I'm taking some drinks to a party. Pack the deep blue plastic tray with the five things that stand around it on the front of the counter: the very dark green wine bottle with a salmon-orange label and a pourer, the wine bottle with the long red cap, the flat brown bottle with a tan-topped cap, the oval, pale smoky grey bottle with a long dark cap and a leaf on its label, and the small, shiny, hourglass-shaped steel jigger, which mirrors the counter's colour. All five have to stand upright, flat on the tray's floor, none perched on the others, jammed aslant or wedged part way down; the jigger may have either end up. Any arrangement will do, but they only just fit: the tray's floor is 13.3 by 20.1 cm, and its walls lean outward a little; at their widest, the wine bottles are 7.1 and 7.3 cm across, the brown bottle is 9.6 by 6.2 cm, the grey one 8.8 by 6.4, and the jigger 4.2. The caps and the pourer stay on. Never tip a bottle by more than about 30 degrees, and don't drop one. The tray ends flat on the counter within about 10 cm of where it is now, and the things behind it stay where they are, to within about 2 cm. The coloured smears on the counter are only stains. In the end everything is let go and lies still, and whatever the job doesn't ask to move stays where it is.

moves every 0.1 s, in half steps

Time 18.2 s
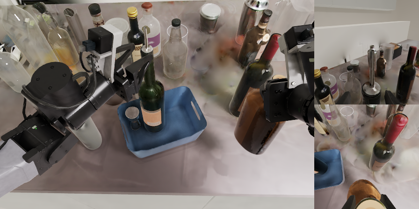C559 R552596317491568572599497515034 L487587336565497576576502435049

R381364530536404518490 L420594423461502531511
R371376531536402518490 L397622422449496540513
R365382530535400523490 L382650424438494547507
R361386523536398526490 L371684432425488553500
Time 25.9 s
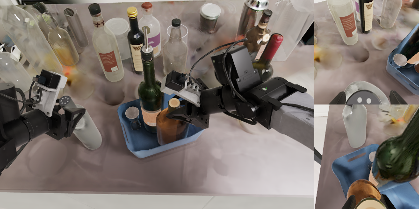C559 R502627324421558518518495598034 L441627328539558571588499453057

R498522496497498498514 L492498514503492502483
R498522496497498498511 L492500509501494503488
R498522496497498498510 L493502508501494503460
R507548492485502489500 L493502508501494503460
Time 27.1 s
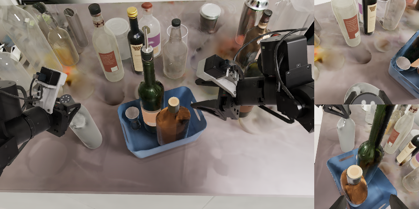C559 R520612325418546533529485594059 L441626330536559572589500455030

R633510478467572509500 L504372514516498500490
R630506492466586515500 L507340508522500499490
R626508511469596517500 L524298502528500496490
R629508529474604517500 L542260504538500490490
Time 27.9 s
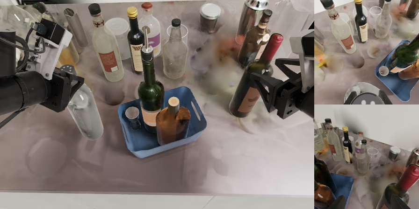C559 R552592327459527587590496543061 L455596327533565568589502455030

R607542567486586508500 L591366479523488484490
R591546567485574505500 L589386482523486481490
R571554560485556503500 L576400493525484480490
R552558549484540500500 L563404502529482478490
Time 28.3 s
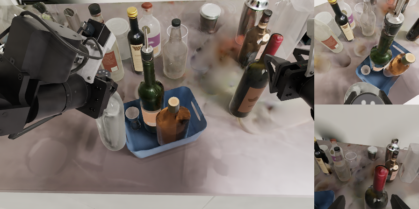C559 R561591335483525595598500518061 L473596321531571563588504452030

R541554533485528498500 L546404508532480477490
R533548519485522498500 L537402512533482475490
R529552514483520497500 L521398515532484472490
R527558513481518496500 L512394516532486472490
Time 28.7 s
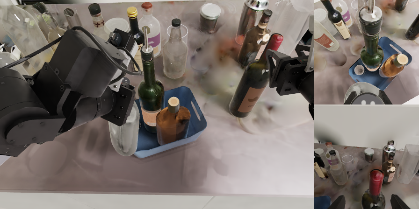C559 R562590337486523596599501515061 L480599319527572564589506455030

R527560513480518495500 L503388518533488471490
R528560512479518497500 L501388519533490471490
R523558509480516495500 L500386521533492471490
R517548503483512497500 L501388519532492472490
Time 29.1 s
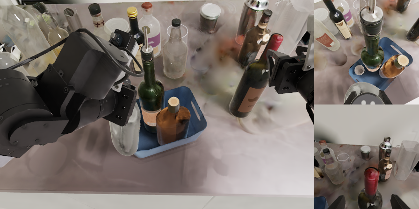C559 R564593338491527596600500509061 L480599319526572565590506457030

R511538497486506496500 L501388519532494472490
R506526497489504498500 L501388519532494472490
R501514498 L502394517530494473490
R498506499 L502410513526496476490
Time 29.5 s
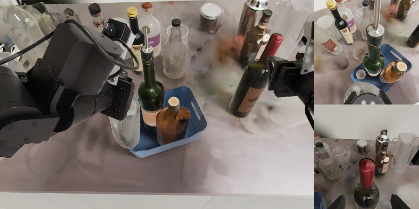C559 R566597338494532595600500506061 L480592321527567569591505459030

L504432509521498480490
L504452505516500484490
R497496501 L505466503512500488490
R497496501 L506476501508502491490
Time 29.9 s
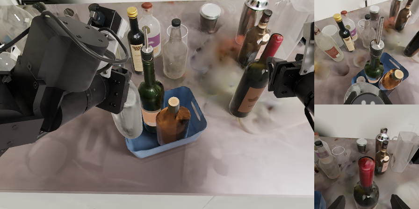C559 R566598338494533594600500506061 L479586321530560574592503461030

R497496501 L508486502504502493490
R497496501 L506492501
R497496501 L506496501
R499496502 L504498500
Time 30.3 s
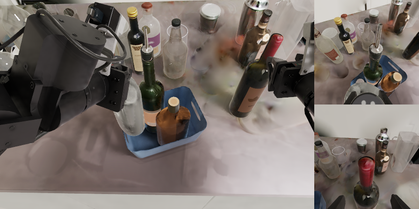C559 R566598338494533594600500506061 L480585322531559575592502461030

R499496502
R499496502
R497496501
R497496501
R497496501
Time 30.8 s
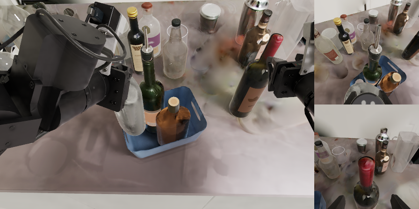C559 R566598338494533594600500506061 L480585322532558575592501460030

R500496500
R500496500
R500496500
R497496501
R500496500
R500496500 L503504502500498500490
R500496500 L509506505501496498490
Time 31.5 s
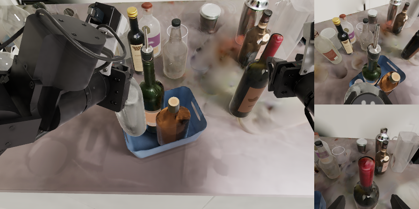C559 R566598338494533594600500506061 L481585322532558574592501460030

R497496501 L517518510502492497490
R500496500 L526530515502488497490
R500496500 L525552517501486498490
L521574519497482501490
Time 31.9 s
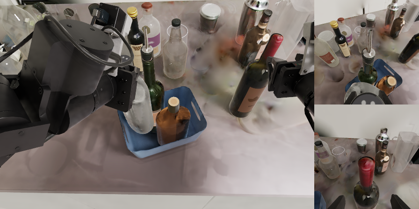C559 R566598338494533594600500506061 L484586322533555576592498461030

L511590518496482502490
L502592513498482503490
L497590510499484502490
L493580508503488499490
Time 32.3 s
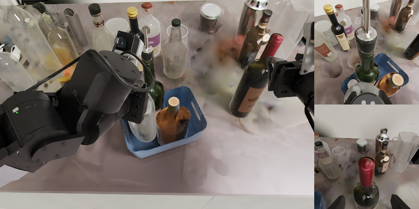C559 R566598338494532594600500506061 L486601323529559576593500464030

L490572506504490498490
L490568506506490497490
L490566506504490498490
L490566506503490499490
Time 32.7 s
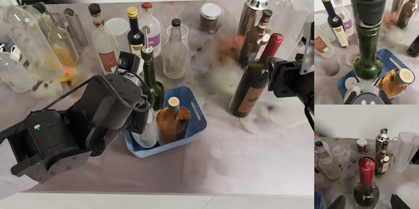C559 R566598338494532594600500506061 L485611323529558576594499465030

L491562504502490501490
L489556503502490501490
L487544502502490501490
L486536501502492501490
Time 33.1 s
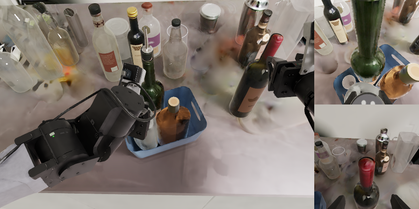C559 R566598338494532594600500506061 L486618323529558576594499465030

L486524501502492501490
L486518501502492501490
L486516501501492503490
L484518500500492504490
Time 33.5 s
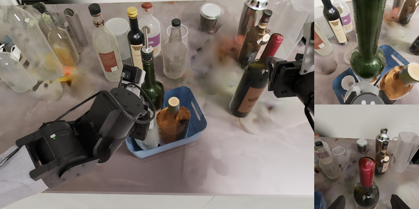C559 R566598338494532594600500506061 L486618323529557576594498465030

L484518500500492504490
L484518500500492504490
L487518499500492504490
L489514498500494504490
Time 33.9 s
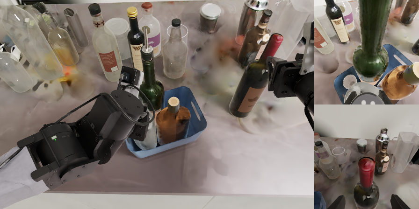C559 R566598338494532594600500506061 L484620324527557577595499467030

L494508499
L496504500
L498504499
hold
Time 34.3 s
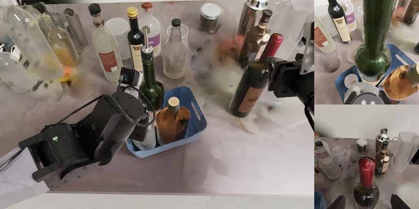C559 R566598338494532594600500506061 L484620324526557578595500469030

L498504499
R499502509 L498504496
R498504520 L497506494
R496512546 L494510490
R494522570 L495512488
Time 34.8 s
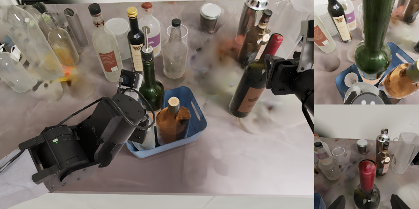C559 R565599341494533594600500507061 L484621323526558578595500468030

R492524581 L494516490
R496514579 L497518494
R500498560509500501500 L498522496498498499490
R502486545511500502500 L498526499
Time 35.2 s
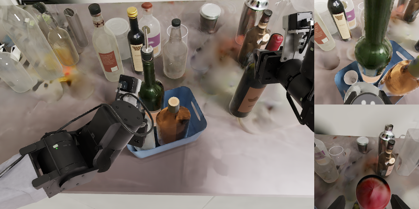C559 R563605352493535593600500507061 L483623322526557578595500469030

R503482527509500501489 L498528499
R503484518507500500489 L499530497
R505490512504500498482 L499526497
R506494510501500498488 L499524497
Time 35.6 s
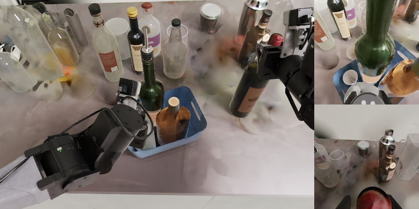C559 R563603353493532594600501507043 L483625322526556579595499470030

R506498510501502498460 L498522496495502504518
R506498510501502498460 L499522495494502506518
R502500508499500497474 L499522495494502506516
R503500506499500497474 L494556487482504519500
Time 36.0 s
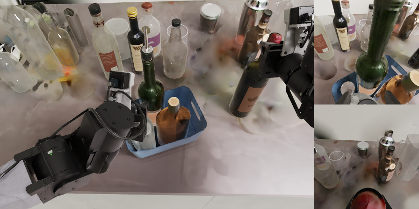C559 R563603354493532595600501507027 L484616324530544585595490472047

R502500504499500497474 L490586473473508531500
L486596460470508536500
R503482502504502500490 L479588437470508536500
R501464505509502501490 L465580417470506536500
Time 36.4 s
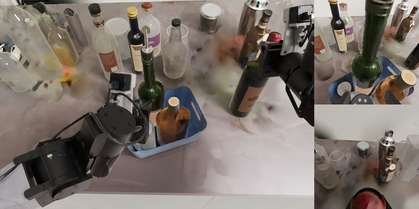C559 R563603355493532594600501508027 L485615321531543585595489470047

R501434505513500501490 L450568404472510537500
R499404506518500501490 L441562399471514538500
R495374501520498502490 L436556412474530545500
R490344497521496503490 L433554428475542550500
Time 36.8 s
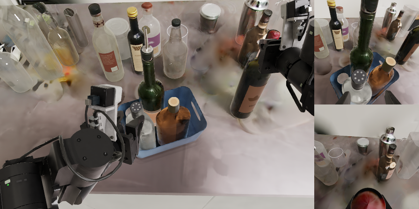C559 R563603356493539592600499508027 L481607309540540583592485463047

R474306489527490504490 L444554442478550554500
R460272486535484507490 L457558447478556554500
R435250481543474509490 L475574451476550553500
R410250475544464512490 L487588451473544551500
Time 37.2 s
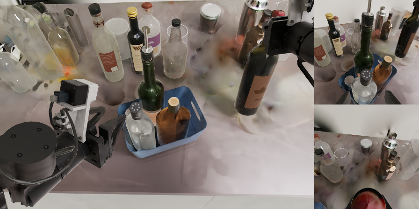C559 R559587356488543589599498514027 L474599306550538578586491450047

R385276467540454512490 L496598456469536549500
R372308462534448513490 L496600463469528545500
R365348458528446512490 L493598468470520543500
R363372457525446512490 L492598470471516541500
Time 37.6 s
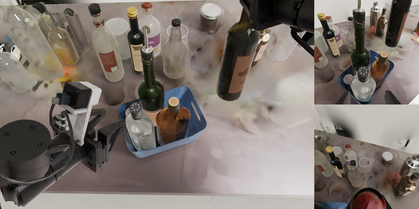C559 R540571355466542584593499538027 L475600305553540574583494444047

R372390458525452512490 L491596472471514538500
R381392458528456516490 L491594472471514538500
R398392461529466517490 L490588473473512535500
R412390465533472519490 L486576476477510531500
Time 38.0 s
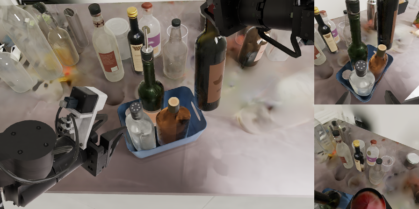C559 R521574352450548572583502556027 L475604303554546570580497440047

R430388469535480520490 L483564481480506526500
R443390471536486521490 L481552484483502520500
R460388477535492523490 L482540487488500516500
R472384481537494524490 L484530491490500513500
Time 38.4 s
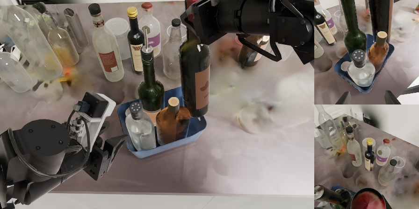C559 R512576349445550567578502562027 L475609302552555566579499438047

R486382487537498524490 L488520493495498509500
R492382490536500526490 L493512496497498505500
R493382492536500526490 L497506498
R493382492536500526490
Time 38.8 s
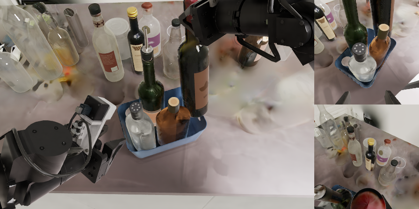C559 R512576349445550567578501563027 L474612301550558564579500438047

R493382492536500526490
R493382492536500526490
R492384493536500526490
R494386494534500525490
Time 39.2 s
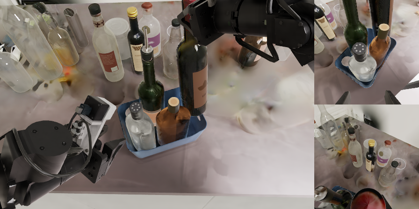C559 R511575349445548568578501563027 L474612301550558564579501438047

R499390495533502524490
R503398495529502522490
R505414496527502518490
R503438502520502514490
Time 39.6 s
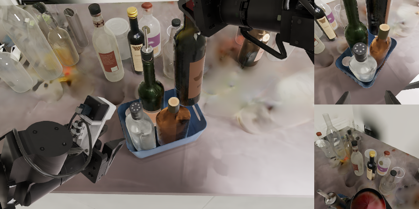C559 R511565346442538572578501563027 L473612301549558565579501439047

R499464509514502508490
R494488515507500504490
R493500517
R494504515
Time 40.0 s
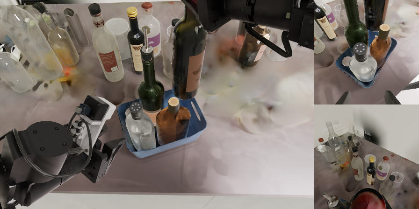C559 R511562346441534573578501563027 L473612301549558565579501439047

R494502515
R488502512503500502490
R484500507505500503490
R478506506509500505490
R473512503510500506490
R476532502508500507490
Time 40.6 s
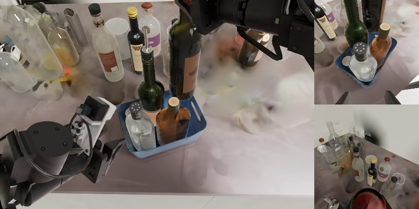C559 R508565347440534573577500564027 L473612301549558565579501439047

R483538497508502507490
R496536495509502508490
R504530493514504508490
R507526495516504509490
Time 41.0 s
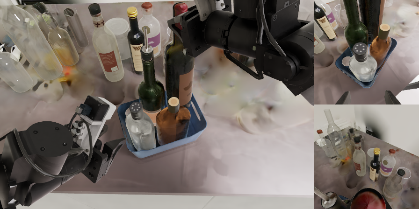C559 R506578346440537571577501564027 L473612301549558565579501439047

R507526495517504510490
R504528498515502511490
R502532497515502511490
R501532498513502510490
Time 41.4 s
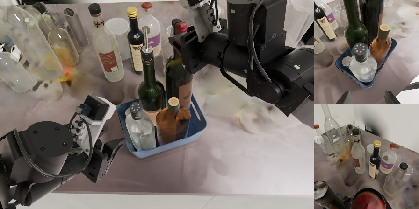C559 R507589346441536572577501563027 L474612301549558565579501439047

R502530497513502510490
R503520495514502508490
R503512495514502508490
R504498493514502508490
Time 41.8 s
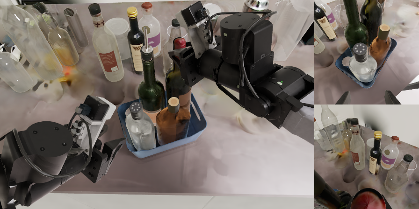C559 R506598346441537572577501563027 L474612301550558565579501439047

R504490493514500508490
R504480493514500508490
R505474491512500507490
R505474491510500506490
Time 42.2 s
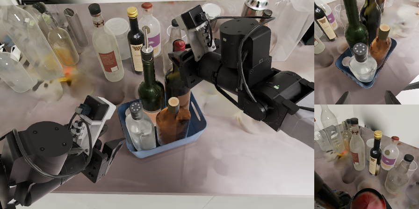C559 R506599346441535572578501563027 L474612301550558565579501439047

R505476491510500506490
R505478491510500506490
R505480491509500505490
R504480493509500505490
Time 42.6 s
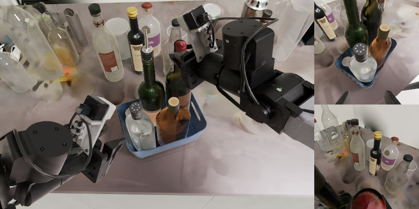C559 R507598345440534573578501563027 L474612301550558565579501439047

R501482498509500505490
R499486502507500504490
R497490505507500504490
R496488507507500504490
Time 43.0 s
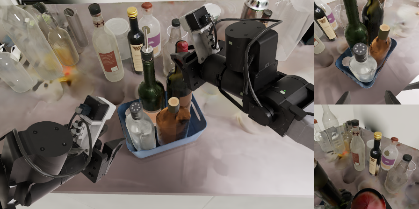C559 R508598344440534573577501563027 L474612301550558565579501439047

R496486507507500504490
R496482507507500504490
R496480507507500504490
R496480507507500504490
R494480510508500507490
R493478512508500507490
R494480515509500508490
R492482518509500508490
R493488519509500508490
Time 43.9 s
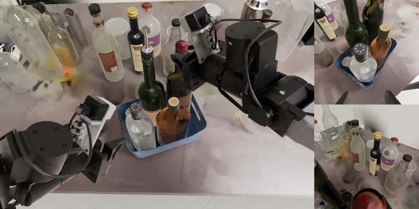C559 R508598344440533573578500563027 L474612301550558565579501439047

R493496519509500508490
R493504517508500507490
R492514514506500506490
R493518512504500505490
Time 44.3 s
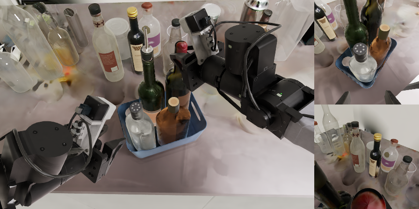C559 R507599345440531574578500563027 L474612301550558565579501439047

R495516513504500505490
R495510513506500506490
R495504513506500506490
R495498513506500506521
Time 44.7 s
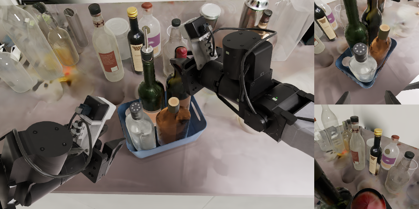C559 R507602345440532573578500563028 L474612301550558565579501439047

R495492513506500506521
R495492513506500506518
R499546506488500493500
R495608509470500480500
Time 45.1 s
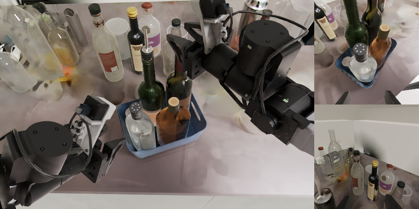C559 R507582345437506578578498563046 L474612301550558565579501439047

R492642514458500473500
R492648514456500472500
R494642510458500473500
R505622496461500475500
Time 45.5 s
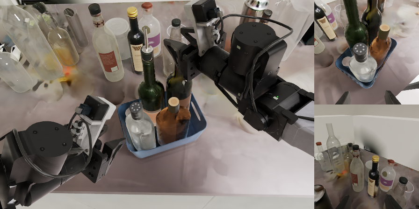C559 R506589347438512577578499563046 L474612301550558565579501439047

R516594481468500479500
R529566462473500482500
R544544445479500485500
R560522424481500489500
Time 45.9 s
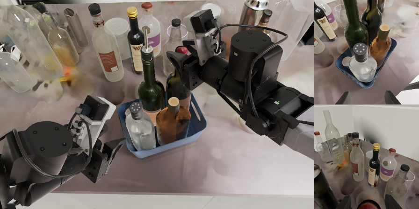C559 R508595344439520576578499563046 L474612301550558565579501439047

R572506412484500491500
R565510415485498489500
R555524426482498487500
R537546445479496485500
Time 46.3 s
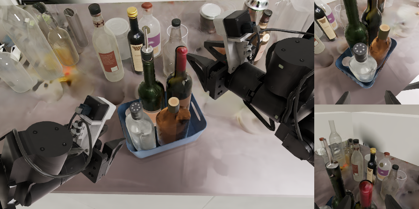C559 R517586334439515578579499562046 L474612301550558565579501439047

R526560460475496483500
R517564471475496483500
R513562478477498484500
R510554478480498486500
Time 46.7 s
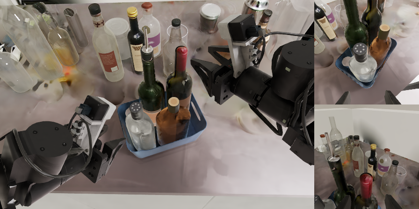C559 R519587332439518577578499562046 L474612301550558565579501439047

R510550478482498487500
R510548478482498487500
R512548479482498487500
R510542483484498488500
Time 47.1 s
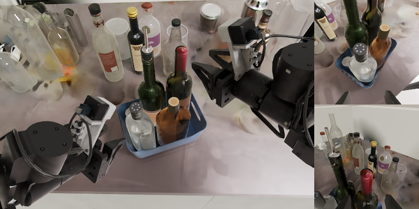C559 R520589331439521576578500562046 L474612301550558565579501439047

R507538488487498490500
R504532493489498491500
R503526495491500495500
R502512497
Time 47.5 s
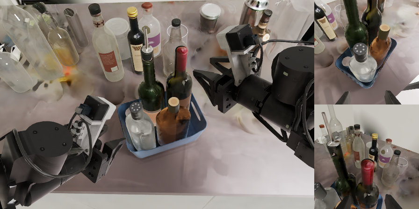C559 R520593329439527575578500563046 L474612301550558565579501439047

R501504498
hold
R500494500
R499494502
R499496502
R499496502
R499496502
R499496502
R499496502
R499496502
R499496502
R499496502
R499496502
R499496502
hold
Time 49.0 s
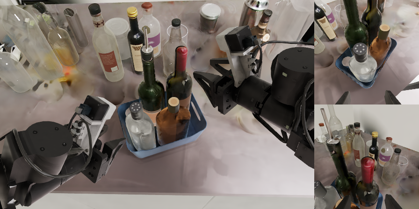C559 R520594329439528575578500563046 L474612301550558565579501439047

hold
hold
hold
hold
